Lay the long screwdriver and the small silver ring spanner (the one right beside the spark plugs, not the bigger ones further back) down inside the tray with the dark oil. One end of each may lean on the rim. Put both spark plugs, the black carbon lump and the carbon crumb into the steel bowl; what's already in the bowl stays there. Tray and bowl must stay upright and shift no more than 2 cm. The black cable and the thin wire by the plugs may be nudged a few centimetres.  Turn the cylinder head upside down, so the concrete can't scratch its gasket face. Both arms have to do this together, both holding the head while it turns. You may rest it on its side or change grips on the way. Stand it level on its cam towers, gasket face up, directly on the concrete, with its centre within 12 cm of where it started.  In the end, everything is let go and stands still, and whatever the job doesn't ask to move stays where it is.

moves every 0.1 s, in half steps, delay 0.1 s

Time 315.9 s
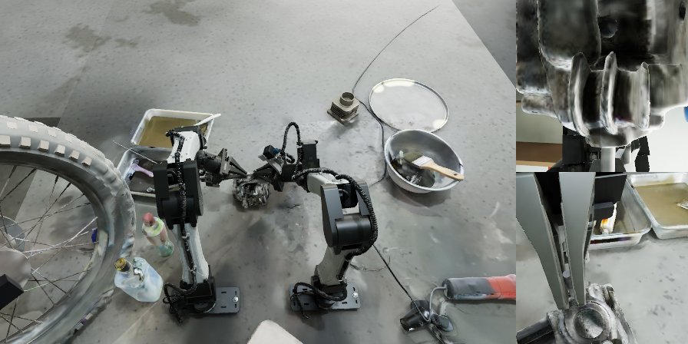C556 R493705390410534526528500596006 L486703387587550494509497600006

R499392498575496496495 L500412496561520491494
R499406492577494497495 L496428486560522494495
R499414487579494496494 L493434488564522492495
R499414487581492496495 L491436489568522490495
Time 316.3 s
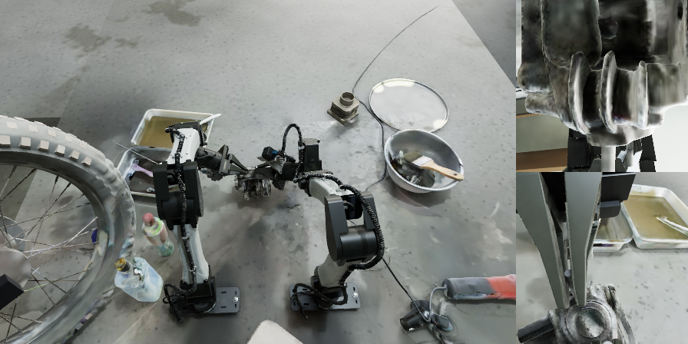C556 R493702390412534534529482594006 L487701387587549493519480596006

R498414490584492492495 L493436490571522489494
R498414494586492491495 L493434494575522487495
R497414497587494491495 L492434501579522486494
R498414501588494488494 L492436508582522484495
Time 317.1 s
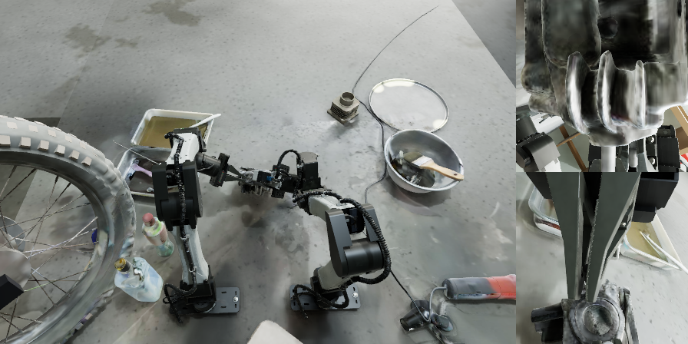C556 R493704385415531543520444580006 L485705383587549491539445574006

R501424513589502479495 L495462518579520477495
R502424514588504477495 L495462519578520475495
R503424518589506475495 L497462523578520475495
R505426522588506473495 L498464527580520472495
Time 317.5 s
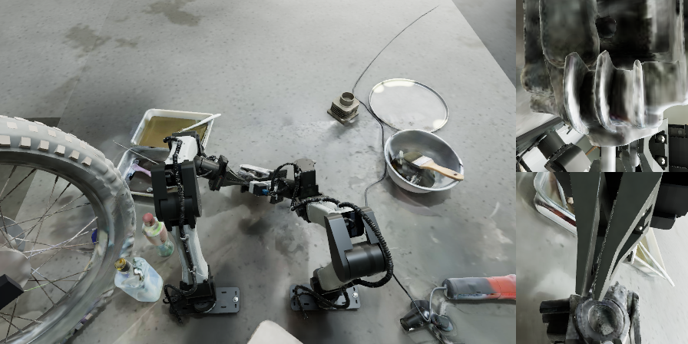C556 R492706383418531547511427567006 L484707382587549492545429555006

R505436526586508472495 L498468527579518470495
R506444528585508470495 L497470529579518470495
R505448533584510468494 L498470531578516469495
R507452536583510466494 L500470535580516468495
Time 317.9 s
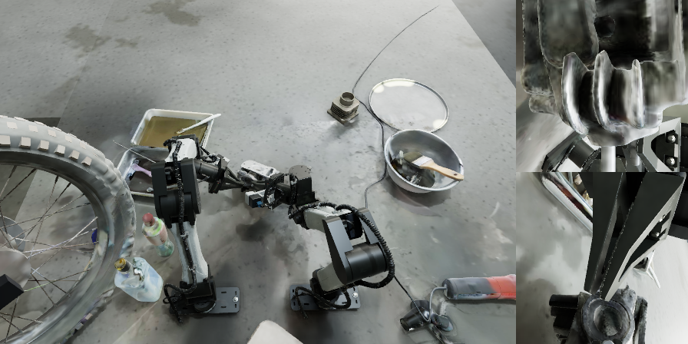C556 R491711382422534553499415553006 L483712382588547491547418532006

R507452541583510464495 L498472540582514467495
R506452543585512464494 L498472542582512467495
R506450545585512464494 L497470545581512465495
R509450546584514462494 L498468546580510463495
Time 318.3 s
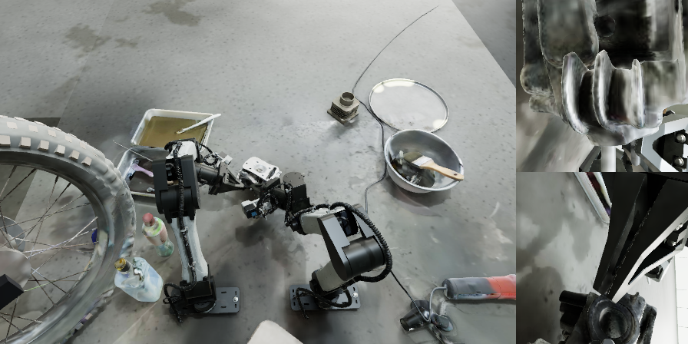C556 R490715382428537559486409540006 L483717383589544491545411511006

R510448548584514462495 L500468546575508461495
R509446551584514462495 L500466546576508463495
R504448550580510463495 L499472553580508468495
R500452546576508465494 L499480557582510473495
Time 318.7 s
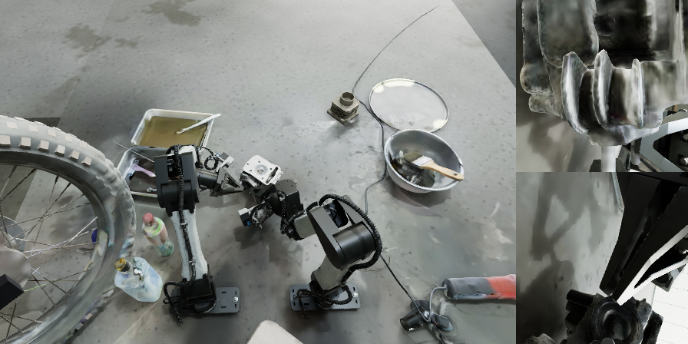C556 R489723383437539567469408524006 L482725386593536492535407486006

R504458540559506481494 L505486541557508482495
R508468534541504495494 L510500524532506488495
R511472526530502504494 L512502517518502492495
R512474523524502505494 L512506512512500493495
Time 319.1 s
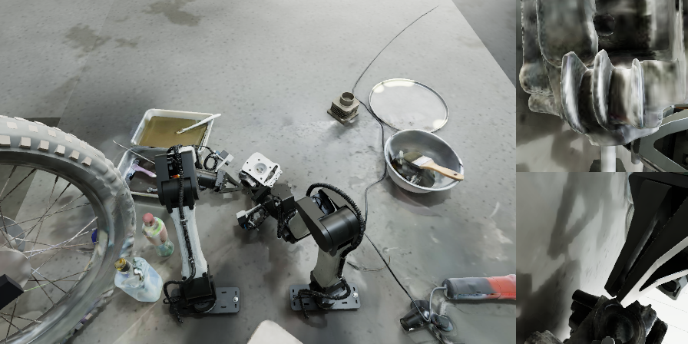C556 R488726386439536571463408515007 L481727388593536493533410472006

R513476520520504507494 L513508510506500493495
R513484520515504509494 L513514510502500495495
R515490520510504509494 L514522507499500498495
R512496519507504510494 L513528505496500500495
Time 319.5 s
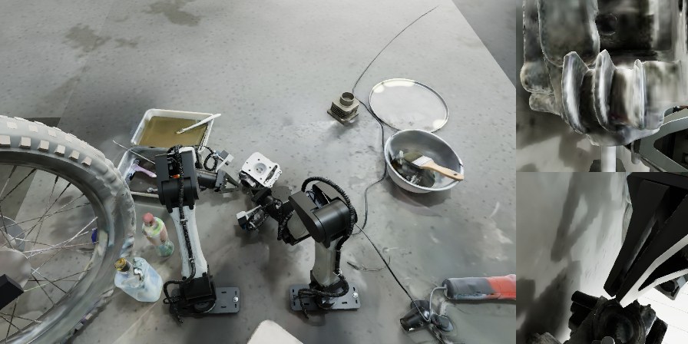C556 R488727386438532571465407511006 L481729389593537494534411470006

R514500518502506510495 L514532503491500499495
R514506518499506509495 L513534501489500500495
R515510520497508508495 L515536500490502502495
R513510514496508506495 L516530502492502501495
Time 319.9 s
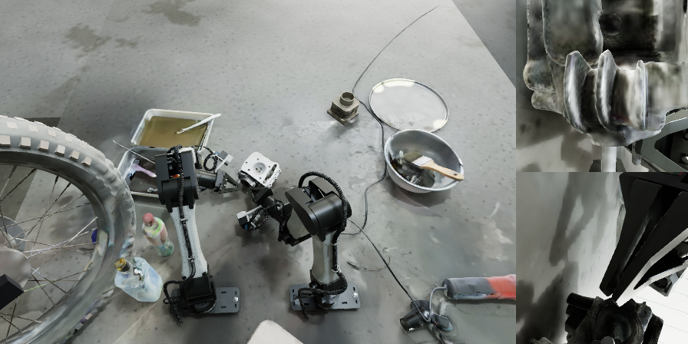C556 R488727387436528571468406508006 L481729390593536495533410472006

R510510509493506503495 L518522501492502501495
R511508504492506501495 L519516503494502501495
R511508504492506501495 L518518501494502501494
R511510504492506501495 L518518501494502501494
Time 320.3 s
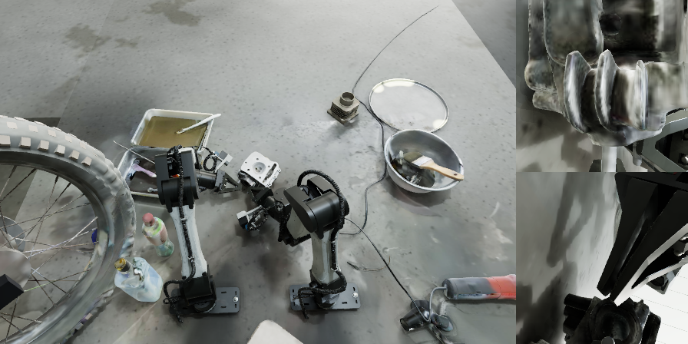C556 R488727387435527571469405508006 L481729390593536495533410473006

R511510504492506501495 L518518501494502501494
R511510504492506501495 L518518501494502501494
R511510504492506501495 L518518501494502501495
R511510504492506501495 L518518501494502501495
R511510504492506501495 L518518501494502501495
R511508504492506501495 L518516501494502501495
R511508504492506501495 L518518501494502501495
R509508505494506501495 L518516501494502501495
R509508505494506501495 L518516501494502501495
R509508505494506501495 L518518501494502501495
R511508504494506501495 L518518501494502501495
R511508504494506501529 L518518501494502501529
R509508505494506501529 L518518501494502501529
R505506502494504501521 L518514501497504499521
R497500497 L511508504
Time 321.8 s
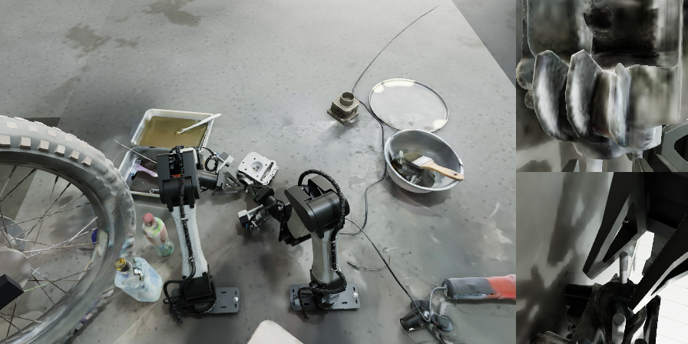C556 R489728388438529573470405512033 L483732389593537492534409478033

R497500497 L502500506506502498500
R497500497 L495492509510500498500
R501492478500492500500 L476476510511500500500
R507486456499486503500 L460466508509500501500
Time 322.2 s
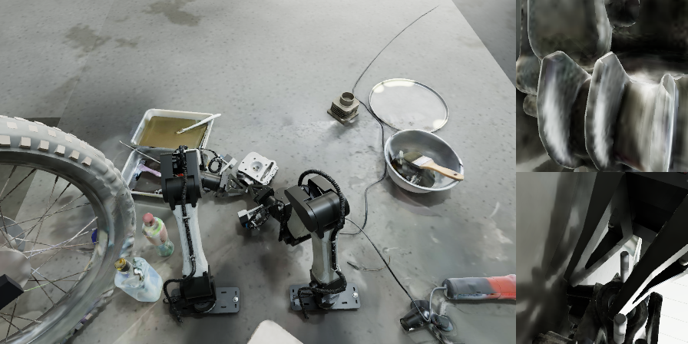C556 R489728388438529573471405513033 L484733389593537491534408480034

R515454444504482509500 L443438520522500506500
R517418438513480514500 L429412533536500508500
R496390465525478518500 L430412535542498510500
R480390485531478517500 L437414531542498510500
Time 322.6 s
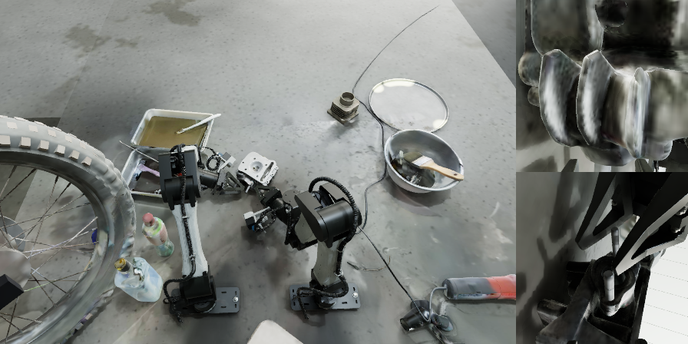C556 R496719384438523575475404508033 L479730391591540490537410477034

R474416496527480512500 L450418521539500509500
R479416511529486512500 L455424522537500510500
R482396525536492513500 L455426522537500510500
R486390528538494512500 L453428522536500508500
